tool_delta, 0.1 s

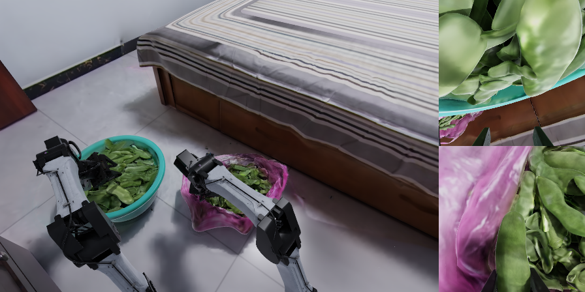R -45 734 437, 6 93 36, 99 -1 -15, 28. L -374 660 474, 39 76 53, -51 -30 80, 39. Camera 890, 0 75 67, 100 0 0

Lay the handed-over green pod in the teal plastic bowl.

R522487476511519477499 L469487501501493517499
